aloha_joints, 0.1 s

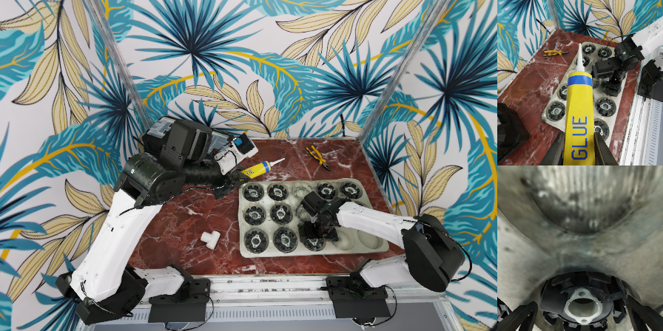R joints 35 80 40 -49 0 34, 169 -186 26, 0 1 -100, 2 -100 -1, 91. L joints -36 72 108 -74 21 21, 196 86 419, 37 -72 -59, -91 -41 -7, 28. Camera -123 87 862, 62 -2 -79, -2 -100 2
[-0.635, 1.251, 1.879, -1.291, 0.366, 0.374, 0.30, 0.611, 1.402, 0.702, -0.848, 0.007, 0.593, 0.99]

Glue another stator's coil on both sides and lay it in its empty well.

[-0.635, 1.251, 1.879, -1.291, 0.366, 0.374, 0.27, 0.606, 1.377, 0.762, -0.944, 0.002, 0.588, 1.00]
